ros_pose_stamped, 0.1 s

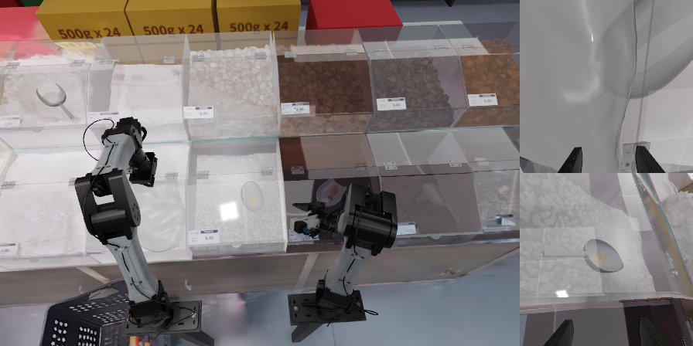R 294 -178 148, 52 77 -38, 68 -10 73, 53. L 420 299 208, 10 0 -100, 99 -3 10, 43. Camera -141 -38 1064, 55 -3 -84, -6 -100 -1
right_pose: {position: {x: 0.2944, y: -0.1776, z: 0.1482}, orientation: {x: -0.490, y: -0.669, z: -0.558, w: 0.022}}
right_gripper: {position: 0.0525}
left_pose: {position: {x: 0.4198, y: 0.2991, z: 0.2080}, orientation: {x: 0.718, y: 0.695, z: 0.034, w: 0.033}}
left_gripper: {position: 0.0431}

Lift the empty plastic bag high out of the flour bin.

right_pose: {position: {x: 0.2849, y: -0.1792, z: 0.1569}, orientation: {x: -0.518, y: -0.647, z: -0.558, w: 0.036}}
right_gripper: {position: 0.0522}
left_pose: {position: {x: 0.4259, y: 0.3020, z: 0.1949}, orientation: {x: 0.712, y: 0.701, z: 0.030, w: 0.033}}
left_gripper: {position: 0.0422}
